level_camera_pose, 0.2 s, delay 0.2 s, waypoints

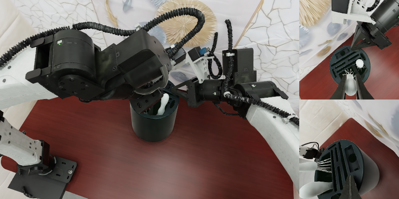R 76 492 304, -78 52 34, 61 50 62, 0. L 12 399 256, 44 77 46, 53 18 -83, 16. Camera 717, 0 88 48, 100 0 0
R519623326422552534561550562000 L503600314544577546553518417016

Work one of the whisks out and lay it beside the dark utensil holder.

R522630325427560534567551554000 L503584314556568548559508419000
